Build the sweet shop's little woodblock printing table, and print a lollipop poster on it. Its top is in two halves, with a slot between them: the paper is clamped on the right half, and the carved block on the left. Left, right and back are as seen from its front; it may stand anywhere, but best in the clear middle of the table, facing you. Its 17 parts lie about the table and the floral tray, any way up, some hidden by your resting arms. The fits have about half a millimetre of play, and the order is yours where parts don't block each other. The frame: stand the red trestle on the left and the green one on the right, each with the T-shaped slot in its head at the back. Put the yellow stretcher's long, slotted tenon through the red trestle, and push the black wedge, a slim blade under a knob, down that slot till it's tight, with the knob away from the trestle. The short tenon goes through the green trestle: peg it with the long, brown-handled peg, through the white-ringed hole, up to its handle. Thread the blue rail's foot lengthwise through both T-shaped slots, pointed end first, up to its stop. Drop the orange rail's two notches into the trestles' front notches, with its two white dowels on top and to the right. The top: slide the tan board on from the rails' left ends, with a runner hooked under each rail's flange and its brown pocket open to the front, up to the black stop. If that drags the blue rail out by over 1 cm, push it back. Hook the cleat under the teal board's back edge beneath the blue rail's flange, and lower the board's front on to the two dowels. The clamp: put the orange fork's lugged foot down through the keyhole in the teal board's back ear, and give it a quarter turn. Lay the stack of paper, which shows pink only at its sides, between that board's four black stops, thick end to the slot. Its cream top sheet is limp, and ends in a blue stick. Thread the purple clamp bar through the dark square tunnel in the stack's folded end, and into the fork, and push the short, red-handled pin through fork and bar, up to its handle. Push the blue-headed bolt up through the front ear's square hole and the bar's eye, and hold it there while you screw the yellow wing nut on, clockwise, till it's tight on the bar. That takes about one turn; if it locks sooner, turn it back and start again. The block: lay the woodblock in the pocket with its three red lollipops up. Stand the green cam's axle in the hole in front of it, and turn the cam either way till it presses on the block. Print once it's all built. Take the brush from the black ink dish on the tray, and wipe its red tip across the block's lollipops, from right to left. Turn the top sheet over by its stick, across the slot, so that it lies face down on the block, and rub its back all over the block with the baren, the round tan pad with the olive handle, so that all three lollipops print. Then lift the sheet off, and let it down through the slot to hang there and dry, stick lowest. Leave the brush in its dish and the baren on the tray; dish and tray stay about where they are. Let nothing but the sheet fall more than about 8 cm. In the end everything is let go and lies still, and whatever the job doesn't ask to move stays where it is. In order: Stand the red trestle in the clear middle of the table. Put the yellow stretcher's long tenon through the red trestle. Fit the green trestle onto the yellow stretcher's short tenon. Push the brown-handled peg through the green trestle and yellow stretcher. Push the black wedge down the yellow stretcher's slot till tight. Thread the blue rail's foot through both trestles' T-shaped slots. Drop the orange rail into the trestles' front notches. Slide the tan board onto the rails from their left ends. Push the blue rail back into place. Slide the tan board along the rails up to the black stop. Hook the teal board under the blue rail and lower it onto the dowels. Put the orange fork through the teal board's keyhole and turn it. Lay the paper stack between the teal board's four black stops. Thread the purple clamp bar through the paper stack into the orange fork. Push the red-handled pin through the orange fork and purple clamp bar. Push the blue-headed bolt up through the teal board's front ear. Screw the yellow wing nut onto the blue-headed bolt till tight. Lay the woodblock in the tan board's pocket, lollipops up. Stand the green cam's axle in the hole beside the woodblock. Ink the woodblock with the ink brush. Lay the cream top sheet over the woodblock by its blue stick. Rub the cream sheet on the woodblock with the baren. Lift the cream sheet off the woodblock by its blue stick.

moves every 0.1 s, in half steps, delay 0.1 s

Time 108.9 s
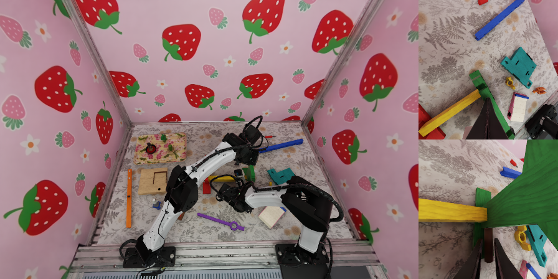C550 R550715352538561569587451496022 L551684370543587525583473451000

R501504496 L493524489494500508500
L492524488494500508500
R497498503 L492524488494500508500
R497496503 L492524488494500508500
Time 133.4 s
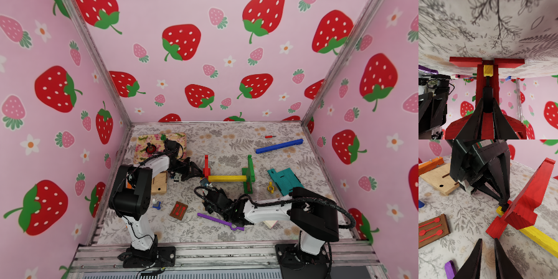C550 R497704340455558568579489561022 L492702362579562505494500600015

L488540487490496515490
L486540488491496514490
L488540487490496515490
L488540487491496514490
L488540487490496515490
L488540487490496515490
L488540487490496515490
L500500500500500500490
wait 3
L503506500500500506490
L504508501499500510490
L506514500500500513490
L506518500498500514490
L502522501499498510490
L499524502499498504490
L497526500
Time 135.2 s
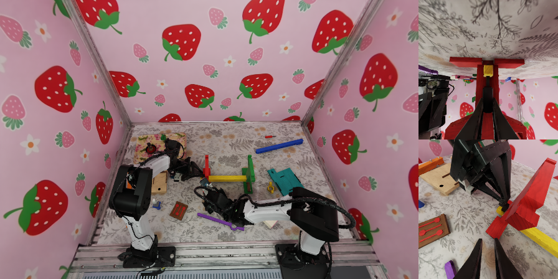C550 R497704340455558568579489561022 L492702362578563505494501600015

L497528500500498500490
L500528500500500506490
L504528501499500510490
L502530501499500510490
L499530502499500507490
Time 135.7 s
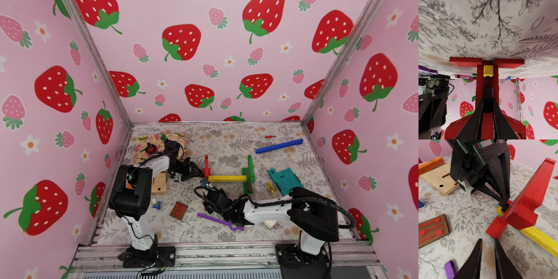C550 R497704340455558568579489561022 L492702362579562505493501600015

L499530502499500507490
L499530502499500507490
L499530502499500507490
L499530502499500507490
L499530502499500507490
L499530502499500507490
L499530502499500507490
L499530502499500507490
L499530502499500507490
L499530502499500507490
L499530502499500507490
L499530502499500507490
L499530502499500507490
L493532489492498509490
L490532478484498510490
L482556469480498520490
L477576462477496528490
L472588458474496531490
L472586458474496531490
L472586458474496531490
L482554475483498520490
L491524489491498508490
L491524489491498508490
L491526489491498508490
L491526489491498508490
L491526489491498508490
L491526489491498508490
L491526489491498508490
L491526489491498508490
L491526489491498508490
L491526489491498508490
L491526489491498508490
L491526489491498508490
L491526489491498508490
L491526489491498508490
L497508495497500503490
L503490503503500497490
L508488496500502494490
L513488490497504495490
L513490488497504495490
L514492486495504496490
L513498485495504496490
L512502486496502499490
L508506491
L504512495499500502490
L503516490496500502490
L503520487495500503490
L502524486492500504490
L499528486492498506490
L496534486492498509490
L493536486492498509490
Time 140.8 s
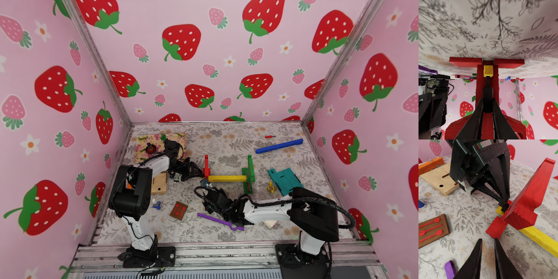C550 R497704340455558568579489561022 L492702362579562505493500600015

L493536486492498509490
L496536486492498509490
L495536488491498511490
L495536488489498509490
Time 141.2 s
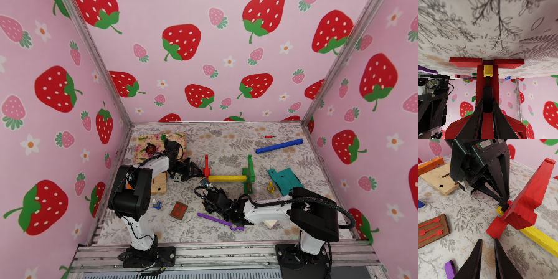C550 R497704340455558568579489561022 L492703362579562506493500600015

L495536488489498509490
L495536488489498509490
L495534488491498511490
L495536488489498509490
L495536488489498509490
L495536488489498509490
L495534488489498509490
L495536488491498511490
L495536488489498509490
L496520492493500505490
L501504496497500503490
L503490500501500498490
L505476504504502495490
L505476504504502495490
L505478504
L505478504
L505478504
L505478504
L503478505
L503478505
L503480505504500495490
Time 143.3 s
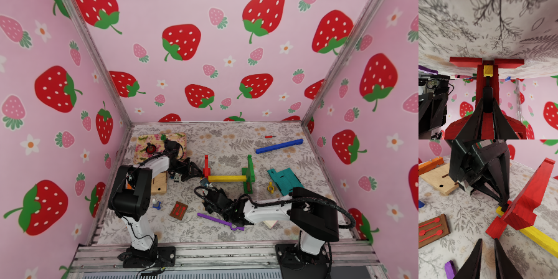C550 R497704340455558568579489561022 L492702362578562505493501600015

L505480507505500494490
L505480507505500494490
L505480507505500494490
L505482507505500494490
L505482507505500494490
L506482505505502494490
L506484505505502494490
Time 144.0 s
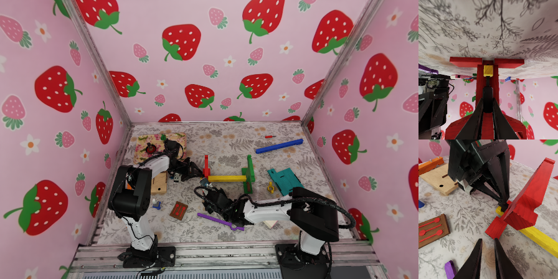C550 R497704340455558568579489561022 L492702362578562505493501600015

L506486505504502495490
L506488505504502495490
L505490504
L505492504
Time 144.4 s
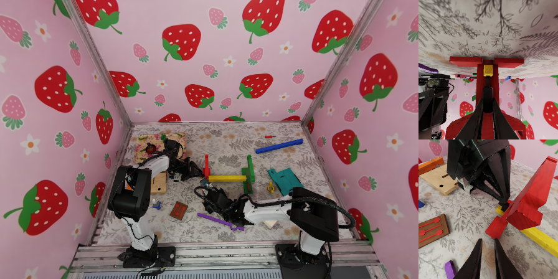C550 R497704340455558568579489561022 L492701362578562505493501600015

L506492502
L506492502
L503494503
L503494503
L503496503
L503496503
hold
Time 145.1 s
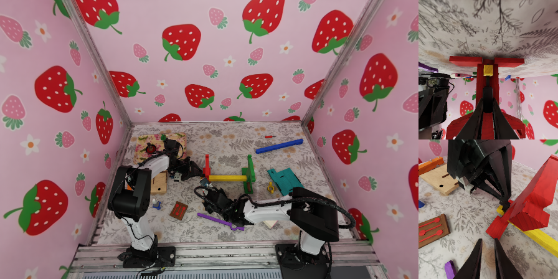C550 R497704340455558568579489561022 L492701362579561505493500600015

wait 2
L503502500500500506490
L506506500500502516490
L504510498498502514490
L505516497498502512490
L499524492497500510490
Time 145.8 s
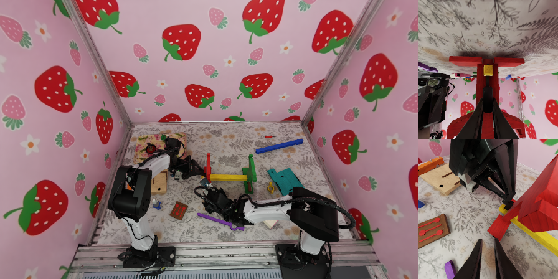C550 R497704340455558568579489561022 L493699363578562505495499600015

L496530492495498509490
L495536491495498512490
L495542491494498513490
L492548488493498515490
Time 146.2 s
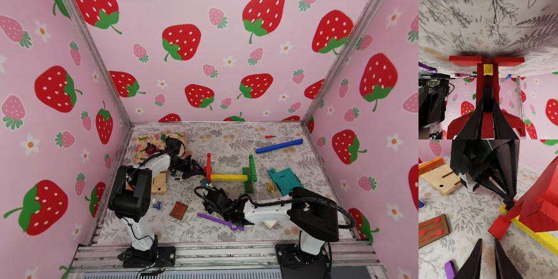C550 R497704340455558568579489561022 L494699363578562505495498600015

L489552485490498518490
L489552485490498518490
L487558484489496519490
L484562481488496521490
L483562480486496520490
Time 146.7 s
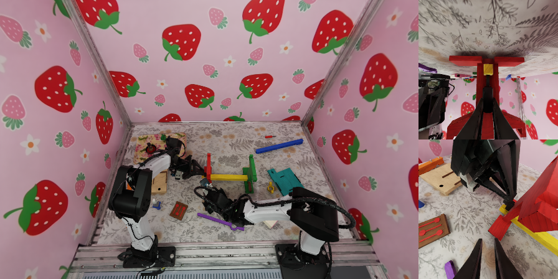C550 R497704340455558568579489561022 L494699363577563505495498600015

L483560483486496520490
L483558483487496518490
L483558483487496518490
L483558483487496518490
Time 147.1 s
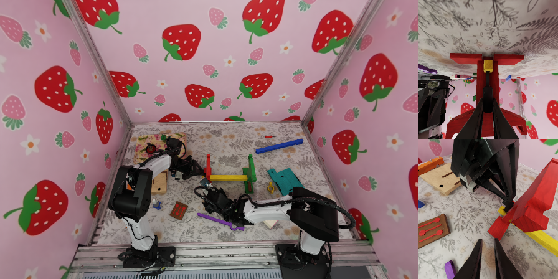C550 R497704340455558568579489561022 L494700363577564505495498600015

L483558483487496518490
L483556483487496518490
L483556483487496518490
L484554484487496518490
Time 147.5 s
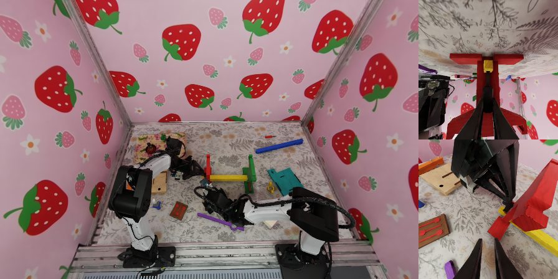C550 R497704340455558568579489561022 L494700363577563505495498600015

L484554484487496518490
L484554484487496518490
L484554484487496518490
L484554484487496518490
L483552483487496518490
L484552484487496518490
L483554483487496518490
L483552483487496518490
L500500500500500500490
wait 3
L494502500497500495490
L489504504496502489490
L485504503496502483490
L487504500494502479490
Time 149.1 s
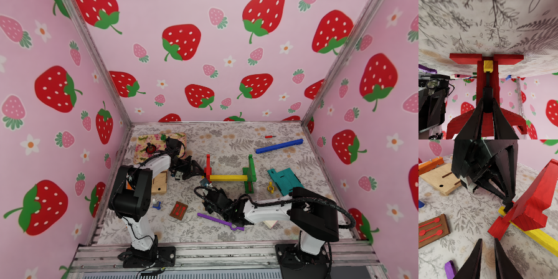C550 R497704340455558568579489561022 L493700363580560505495499600015

L487506497495502478490
L490506497499502483490
L493506496499502489490
L494504498
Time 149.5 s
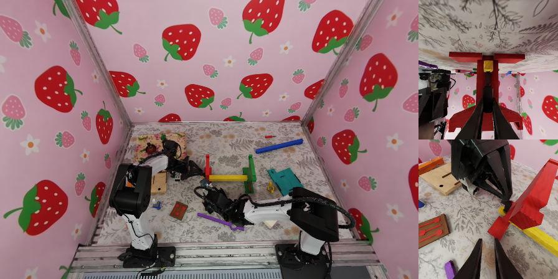C550 R497704340455558568579489561022 L492700363585553504495500600015

L497504497
L496504499
L496504499
L497504497
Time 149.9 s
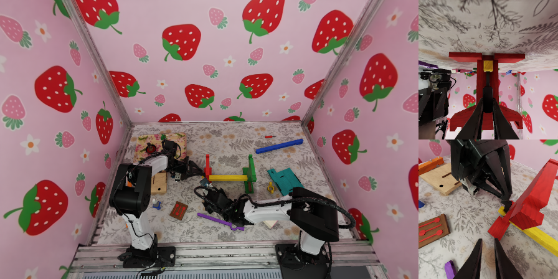C550 R497704340455558568579489561022 L492701363585552503496500600015

L497504497
L497504497
L497504497
L497504497
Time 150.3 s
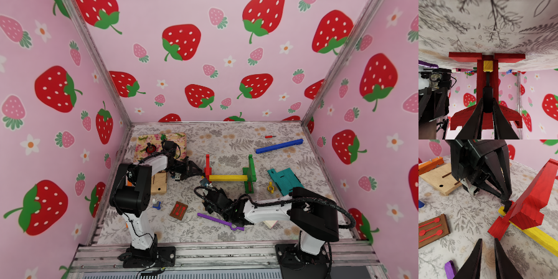C550 R497704340455558568579489561022 L492701363586551503496500600015

L497504497
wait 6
L497502500
L503504500499500507490
L507506501501500514490
L508508499500500518490
L506510502502500520490
L506508502500500518490
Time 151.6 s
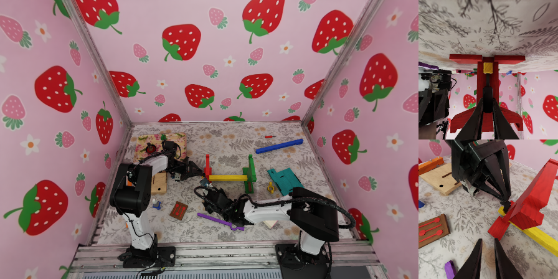C550 R497704340455558568579489561022 L492702363584554503497499600015

L505508504499498517490
L503512503499498517490
L503516500497498516490
L500520500497498516490
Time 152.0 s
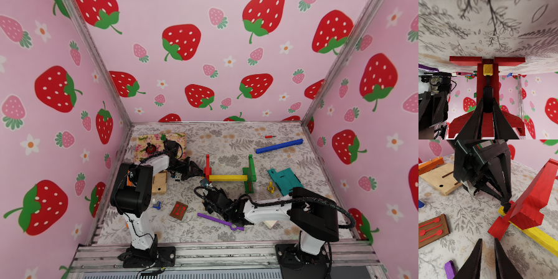C550 R497704340455558568579489561022 L492702363583556503497500600015

L500526497496498517490
L498526496496498517490
L497532495495498519490
L495536493493496520490
L495536493493496520490
L495536493493496520490
L495536493495498522490
L495536493495498522490
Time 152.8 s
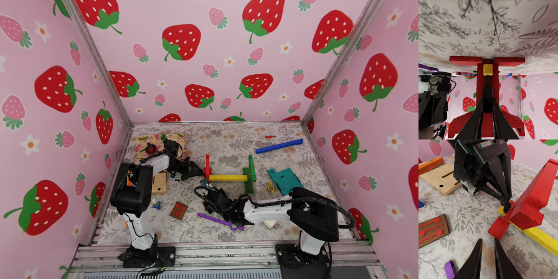C550 R497704340455558568579489561022 L492702363582556503496500600015

L495536493495498522490
L495536493495498522490
L495536493496498520490
L494536492496498520490
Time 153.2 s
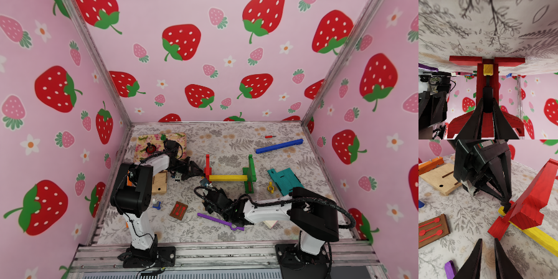C550 R497704340455558568579489561022 L492702363582557503496501600015

L494536492496498520490
L494536492496498520490
L494536492496498520490
L494536492496498520490
L494536492496498520490
L496516499498498514490
L497494503502496507490
L502496501502498510490
L504498501502498513490
L504498501502498513490
L504498501501498511490
L502498501502498510490
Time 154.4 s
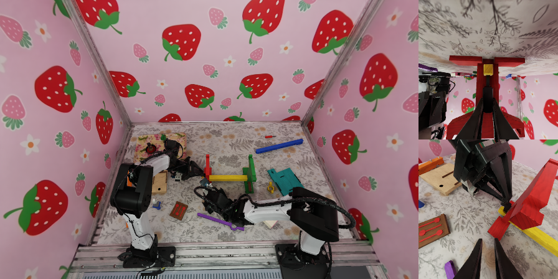C550 R497704340455558568579489561022 L493702363581558504495501600015

L502498501502500510490
L502498501502500510490
L502498501502500510490
L502498501502500507490
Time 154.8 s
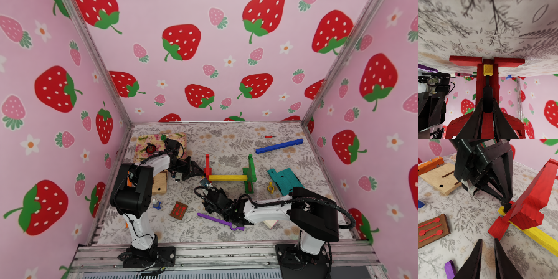C550 R497704340455558568579489561022 L493702363580560503495501600015

L499496502
L497494503
L499494502
L499494502
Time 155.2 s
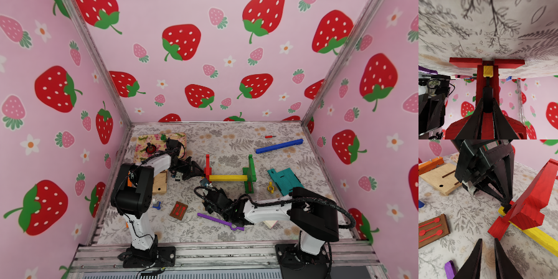C550 R497704340455558568579489561022 L493703363579562504495500600015

L499494502
L499494502
L499498502
L500504500500500500490
L500510500499500502490
L498514499
L497518497499500504490
L495524496496498507490
L495526496496498507490
L492532494495498509490
L491536492494498510490
L491538492494498510490
L491536492494498510490
L491536492494498510490
L491536492494498510490
L491536492494498510490
L491536492494498510490
L491536492494498510490
L491536492494498510490
L491534492494498510490
L491534492494498510490
L491534492494498510490
L491534492494498510490
L491534492494498510490
L491534492494498510490
L491534492494498510490
L491534492494498510490
L495520496496500505490
L500504497499500502490
L500504497499500502530
L500506497499500502530
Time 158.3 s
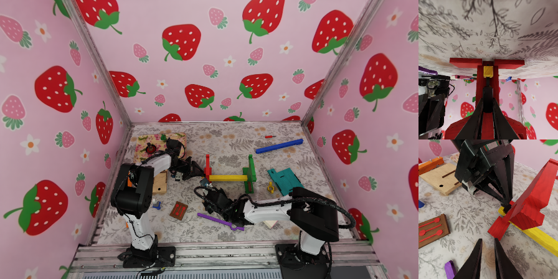C550 R497704340455558568579489561022 L493704363577564504495500600021

L503502497498500499523
L509488502501502490500
L513482503502504486500
L516480503503504484500
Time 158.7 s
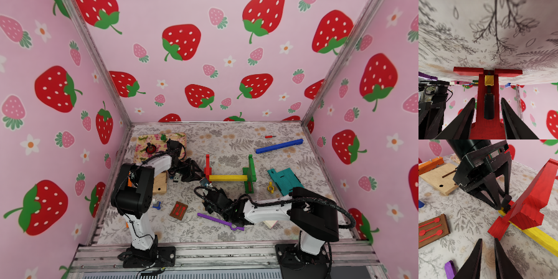C550 R497704340455558568579489561022 L491706363573569504493501600044

L516480503503504484500
L515480504503504484500
L513482503503504487500
L509486502502502491500
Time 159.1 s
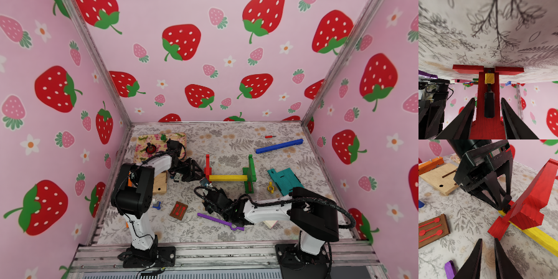C550 R497704340455558568579489561022 L492705363576565503494502600044

L505490504502502494500
L502494504
L500496503
L500498503
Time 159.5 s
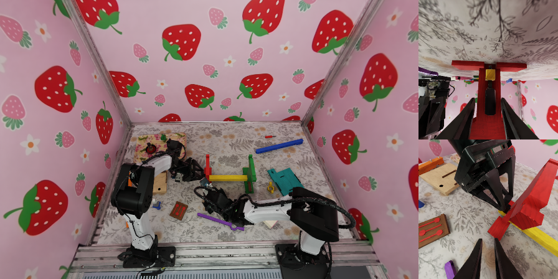C550 R497704340455558568579489561022 L493704362578563503495502600044

hold
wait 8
R518496500500502494500 L480488502
R538492498499504489500 L463476503
R561482496499506486523 L452464498
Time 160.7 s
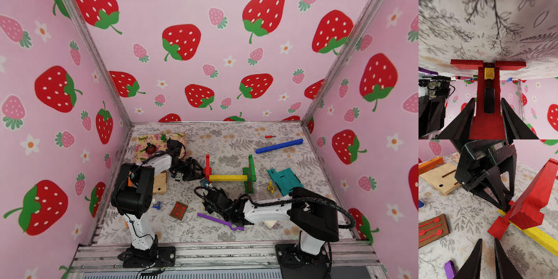C550 R498704340456559568578488561022 L492703364577563503496500600044

R581468497501506483523 L445460491
R591456504504504480513 L464468483
R592454509506502474500 L484472479
R593456510507500470500 L497476482
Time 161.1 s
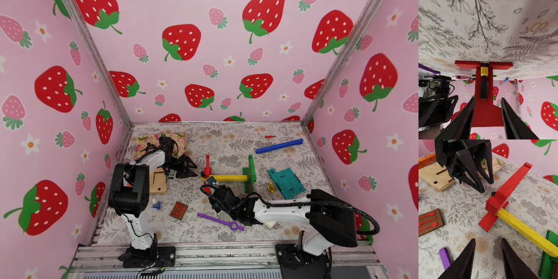C550 R508696340461560570579483559044 L485701365576564504495501600044

R570478507503500474500 L500476484
R572482511503498469500 L501476490
R574480518502494463500 L501476490
R580466523504494461500 L501478493
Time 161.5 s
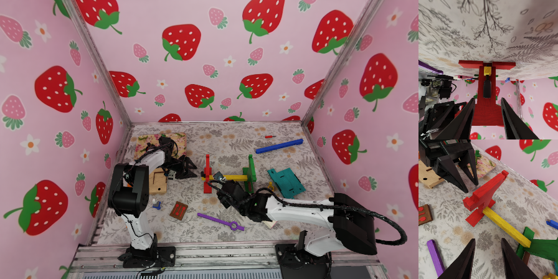C550 R518692343468563571576472559044 L485699363577564503496501600044

R576448530505492460500 L500486494
R568440531504488459500 L500496497
R561450527501488462500
R563456524498486459500 L497504500
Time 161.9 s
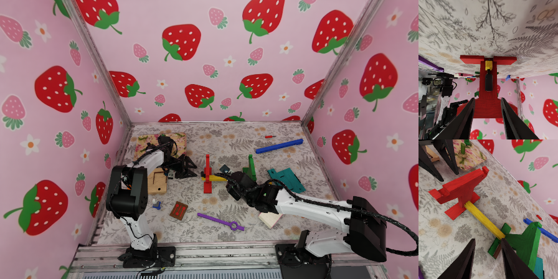C550 R529683350478565573570458558044 L485697363577563503496501600044

R566458524495484456500 L499504502
R557462522495484462500 L499504502
R559456523495484462500
R562458523492482460500
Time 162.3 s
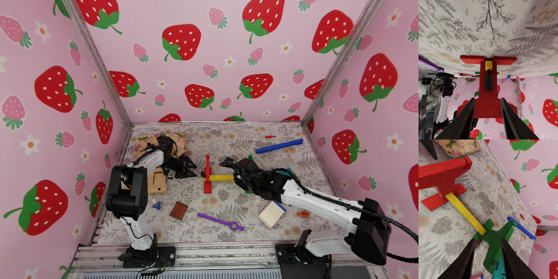C550 R538677356488568572558446561044 L485697363577563503496501600044

R554460519491484464500
R556462524488482464500
R559470523484480460500
R554482519484482463500
